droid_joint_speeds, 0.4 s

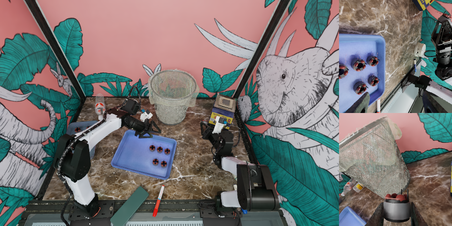R joints 0 80 23 49 -21 28, 388 -254 173, 93 33 -14, 22 -83 -51, 34. L joints -29 104 83 -45 47 -29, 324 21 175, -5 -78 -62, -8 -62 78, 70. Camera -125 -23 900, 63 -4 -77, -1 -100 4

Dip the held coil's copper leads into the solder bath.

[0.22, 0.05, -0.16, 0.23, -0.15, -0.27, 0.76, 0.00, 0.00, 0.00, 0.00, 0.00, 0.00, 0.23]
